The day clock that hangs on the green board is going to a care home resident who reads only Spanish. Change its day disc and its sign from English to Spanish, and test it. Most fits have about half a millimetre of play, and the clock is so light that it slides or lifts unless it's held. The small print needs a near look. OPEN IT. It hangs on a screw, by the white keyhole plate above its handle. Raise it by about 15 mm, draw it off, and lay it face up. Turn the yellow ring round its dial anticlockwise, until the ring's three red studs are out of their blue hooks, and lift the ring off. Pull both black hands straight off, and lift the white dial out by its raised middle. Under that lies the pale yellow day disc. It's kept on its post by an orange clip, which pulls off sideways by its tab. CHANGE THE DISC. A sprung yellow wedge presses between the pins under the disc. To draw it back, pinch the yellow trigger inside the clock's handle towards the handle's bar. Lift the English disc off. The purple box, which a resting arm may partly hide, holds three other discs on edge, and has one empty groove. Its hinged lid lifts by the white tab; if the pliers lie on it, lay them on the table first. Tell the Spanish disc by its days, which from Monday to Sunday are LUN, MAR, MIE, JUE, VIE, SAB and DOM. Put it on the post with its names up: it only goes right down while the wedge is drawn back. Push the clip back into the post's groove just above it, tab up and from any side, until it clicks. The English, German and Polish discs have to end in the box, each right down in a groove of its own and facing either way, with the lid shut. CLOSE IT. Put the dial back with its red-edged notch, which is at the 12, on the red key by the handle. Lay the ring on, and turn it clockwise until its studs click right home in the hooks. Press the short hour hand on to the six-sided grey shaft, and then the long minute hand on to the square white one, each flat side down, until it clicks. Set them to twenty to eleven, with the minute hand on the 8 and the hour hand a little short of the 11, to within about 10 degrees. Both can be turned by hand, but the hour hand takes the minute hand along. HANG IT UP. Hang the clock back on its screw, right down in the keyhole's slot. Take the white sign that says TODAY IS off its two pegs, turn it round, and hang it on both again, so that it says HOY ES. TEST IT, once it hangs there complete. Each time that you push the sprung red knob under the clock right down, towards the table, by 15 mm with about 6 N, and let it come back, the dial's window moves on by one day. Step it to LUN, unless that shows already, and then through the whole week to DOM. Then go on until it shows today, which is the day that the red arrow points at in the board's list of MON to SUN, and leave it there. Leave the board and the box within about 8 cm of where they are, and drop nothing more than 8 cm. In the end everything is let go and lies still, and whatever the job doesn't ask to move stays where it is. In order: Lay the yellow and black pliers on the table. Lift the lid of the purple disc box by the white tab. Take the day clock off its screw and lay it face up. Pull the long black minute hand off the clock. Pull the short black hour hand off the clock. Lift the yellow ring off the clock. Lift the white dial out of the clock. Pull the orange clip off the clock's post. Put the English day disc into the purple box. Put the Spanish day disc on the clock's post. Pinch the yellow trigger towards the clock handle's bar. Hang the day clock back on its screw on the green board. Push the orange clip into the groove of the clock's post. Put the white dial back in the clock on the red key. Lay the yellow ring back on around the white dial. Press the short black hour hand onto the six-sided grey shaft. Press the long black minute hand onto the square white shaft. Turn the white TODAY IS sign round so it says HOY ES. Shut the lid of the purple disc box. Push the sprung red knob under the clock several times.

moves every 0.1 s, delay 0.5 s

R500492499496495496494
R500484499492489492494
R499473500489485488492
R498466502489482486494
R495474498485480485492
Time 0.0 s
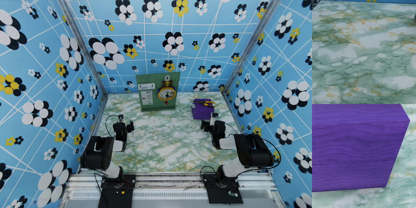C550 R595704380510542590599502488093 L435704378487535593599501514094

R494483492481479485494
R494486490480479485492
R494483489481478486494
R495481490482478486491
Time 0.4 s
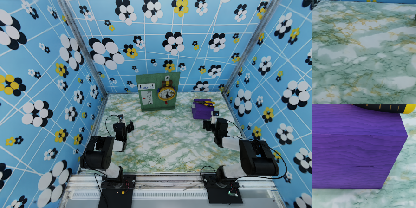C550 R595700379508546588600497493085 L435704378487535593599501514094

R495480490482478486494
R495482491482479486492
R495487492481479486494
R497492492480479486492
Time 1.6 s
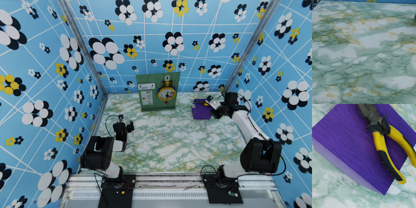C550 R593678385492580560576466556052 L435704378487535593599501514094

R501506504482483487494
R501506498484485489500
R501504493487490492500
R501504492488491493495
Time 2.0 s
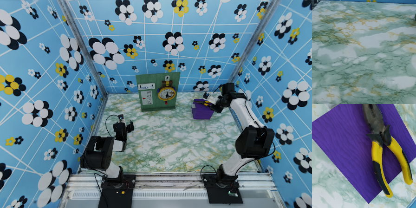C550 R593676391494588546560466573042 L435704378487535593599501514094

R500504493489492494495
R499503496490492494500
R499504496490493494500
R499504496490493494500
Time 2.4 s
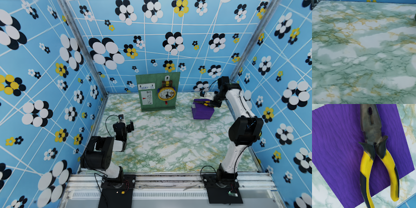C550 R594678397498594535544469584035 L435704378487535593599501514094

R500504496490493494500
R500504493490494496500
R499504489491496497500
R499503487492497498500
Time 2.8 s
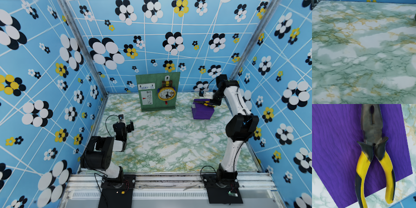C550 R594678399501595530537471589030 L435704378487535593599501514094

R499502487493498499500
R498502489495498499500
R498503490495498499500
R498503491496499499500
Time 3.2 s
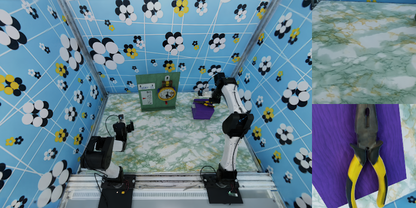C550 R594679402504596527531473591030 L435704378487535593599501514094

R499503493496499500500
R500502496
R500501498
hold
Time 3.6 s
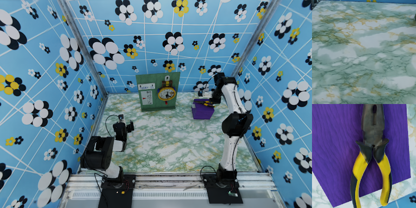C550 R594679401504597524530475592030 L435704378487535593599501514094

R501499502
R501498502
R501499502
R500499502
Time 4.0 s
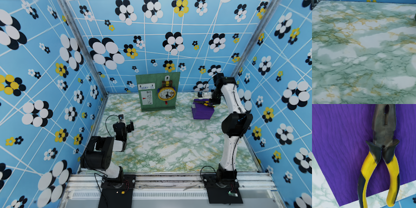C550 R594679399505598521528478593030 L435704378487535593599501514094

hold
hold
hold
hold
R501507501
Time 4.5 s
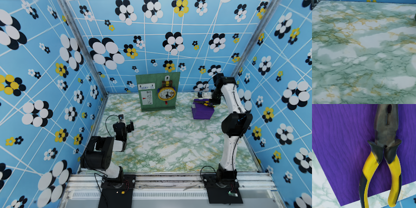C550 R594679399505598521528479594030 L435704378487535593599501514094

R502512502
R502518503
R501518505
R501510506
R501503505503500500500
R501499503503500500500
R501501502
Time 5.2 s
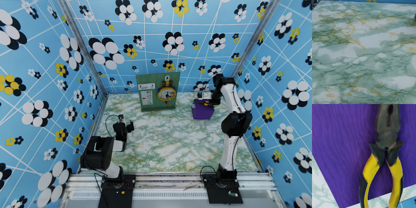C550 R594681399505598520528479594030 L435704378487535593599501514094

R501503501
R501505501
R501506501
R502505502
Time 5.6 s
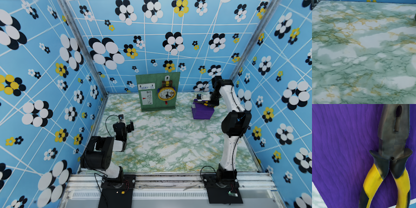C550 R594685400505598519528480594030 L435704378487535593599501514094

R502503503
R502503502
R502504502
R502501501
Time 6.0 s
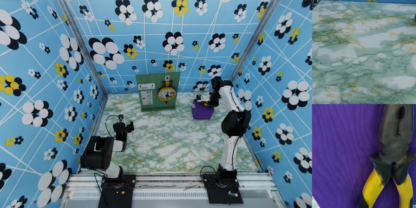C550 R594688400505598519528481594030 L435704378487535593599501514094

hold
hold
hold
hold
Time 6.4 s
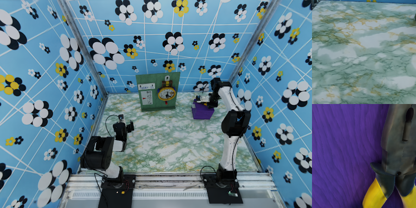C550 R594691401505598519528480594030 L435704378487535593599501514094

hold
hold
hold
hold
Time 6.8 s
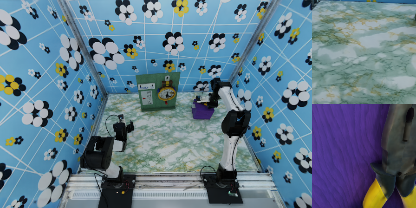C550 R594691401505598519528480594030 L435704378487535593599501514094

R501500501500500499469
R501500501500500499469
R501500498499500500487
R499501496498500500489
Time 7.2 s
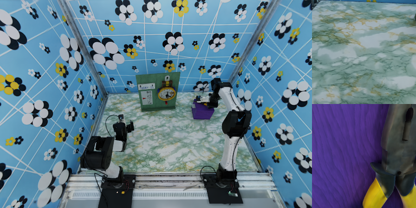C550 R594691401504598521528479594030 L435704378487535593599501514094

R499500496498500500489
R499500497498500500489
R499494495
R499487494
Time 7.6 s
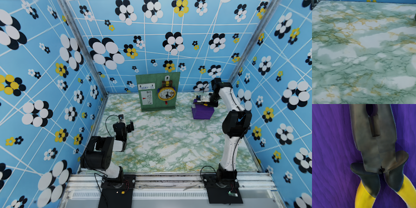C550 R595691402504597523528477593011 L435704378487535593599501514094

R500481493
R500476495
R500480500503500499490
R500486501
R500490502503500499490
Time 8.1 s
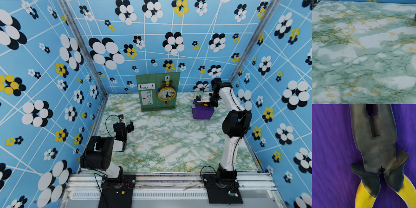C550 R595690401504598521528479594011 L435704378487535593599501514094

R500489504504500500490
R500489505504500500490
R500489505504500500490
R500489505504500500490
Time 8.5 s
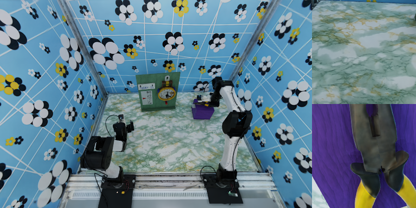C550 R594687398504598518528482594011 L435704378487535593599501514094

R500492504503500500490
R500495502
R500496501
R500497501
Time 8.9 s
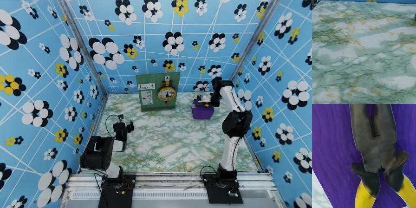C550 R595687398504598518528482594011 L435704378487535593599501514094

R500497501
R500497500
hold
hold
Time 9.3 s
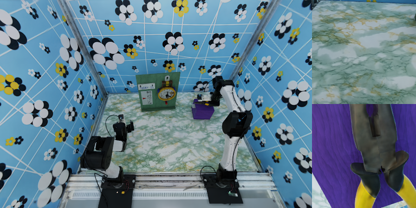C550 R595685399504598520528480594011 L435704378487535593599501514094

hold
R504500485501507500490
R509501471501514500490
R510500469501515500490
R513496471503519499490
R515499473504521499490
R513505474502519499490
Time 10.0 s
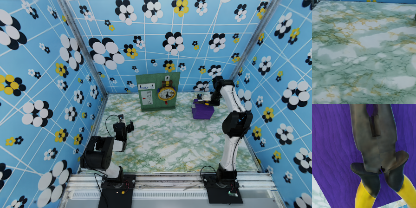C550 R595685399504598520528479594011 L435704378487535593599501514094

R514505471501521499490
R515504470502522499490
R513505473502520499490
R514504469502521499490
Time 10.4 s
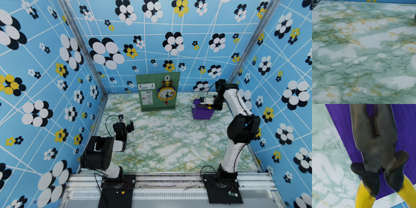C550 R596684389506598518538481590011 L435704378487535593599501514094

R514505468502522499490
R512506471501519499490
R514507469500521499490
R514509467500522499490
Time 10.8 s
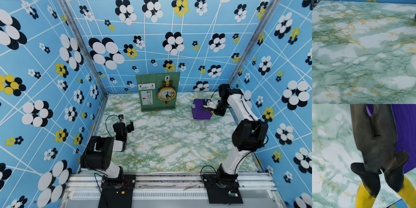C550 R600685378510598517556481581011 L435704378487535593599501514094

R512511471499519500490
R513517471500520499490
R513524472500522499490
R510524477499518499490
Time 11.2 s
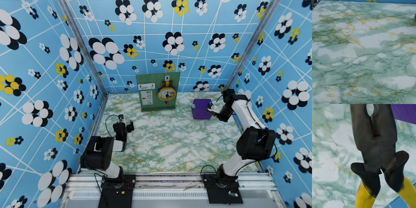C550 R604685368513598516570479569011 L435704378487535593599501514094

R510530485500516499490
R509536493501515498490
R509542492501516498490
R510545492501516498490
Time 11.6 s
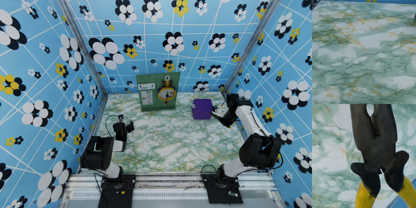C550 R607686360515598514580479557011 L435704378487535593599501514094

R510543496502515498490
R510540498502514498490
R509536500502512498490
R507527501501509498490
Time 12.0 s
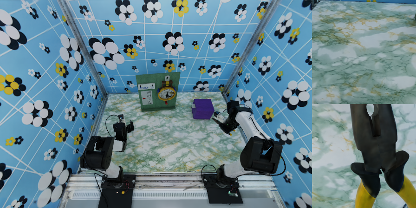C550 R610696353517598509589481542011 L435704378487535593599501514094

R506525500500507498490
R505524499499505498490
R504526497498505498490
R504525495497504499490
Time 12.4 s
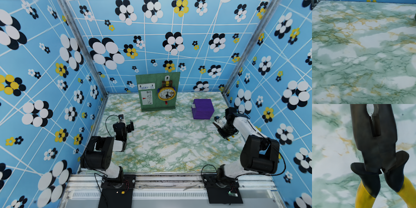C550 R611707350518598508593480531011 L435704378487535593599501514094

R504522496497504499490
R504521496497503499490
R503521496497502499490
R502522494497502499490
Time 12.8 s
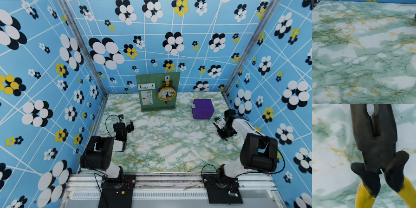C550 R612712351519598510594479525011 L435704378487535593599501514094

R502520494497502499490
R502517494497502499490
R502514495497502499490
R502513494496502499490
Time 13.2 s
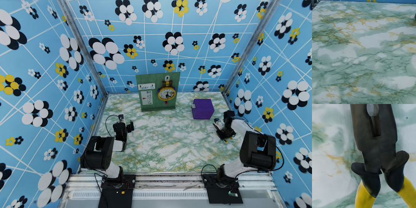C550 R613715351519598510595479524011 L435704378487535593599501514094

R502513493496502499490
R502513493496502499490
R501511493497502499490
R501506496
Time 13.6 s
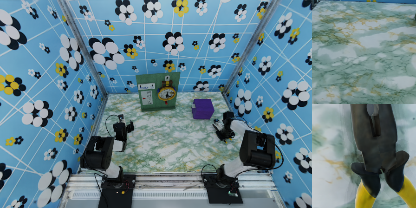C550 R613717351519598510595479524011 L435704378487535593599501514094

R501502499
hold
hold
hold
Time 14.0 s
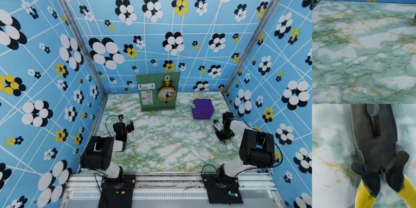C550 R613720351520598508595479524011 L435704378487535593599501514094

hold
R499501499
R499503499
R500503499499500500519
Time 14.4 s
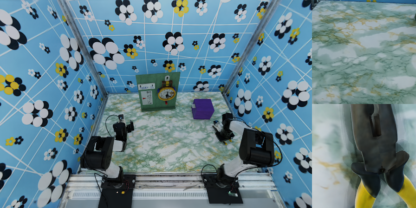C550 R613721350521598507595478522011 L435704378487535593599501514094

R499502499499500500519
R499502499499500500516
R498502498
R498502498
R497502498
R492483498499499501500
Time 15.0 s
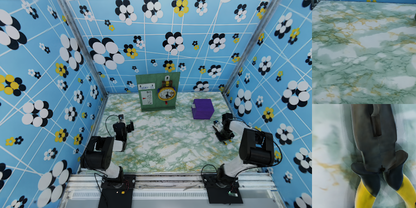C550 R614721350521597507595478522021 L435704378487535593599501514094

R487463498500498500500
R482455504503495495500
R477455510506492490500
R475468510506490486500
R476478510506490483500
R478479514509491481500
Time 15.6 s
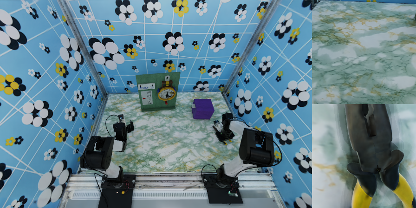C550 R614720350522597507595477522029 L435704378487535593599501514094

R480478518512491480500
R481477520515492480500
R482477521516493480500
R481476522518493481500
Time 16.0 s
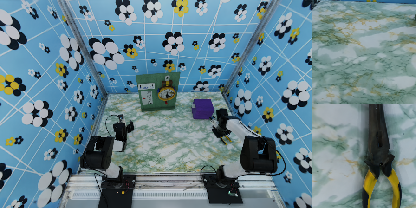C550 R606709354528595515590468529029 L435704378487535593599501514094

R480475523519493481500
R479477523521493482500
R478478524521493482500
R476482524521493482500
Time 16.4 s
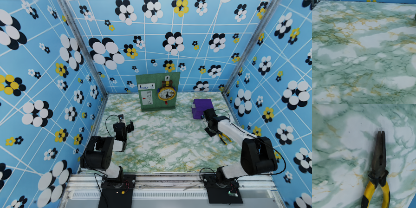C550 R597705358542587527578450538029 L435704378487535593599501514094

R473484526521493482500
R469486525521492481500
R467487525521491481500
R464489524521491481507
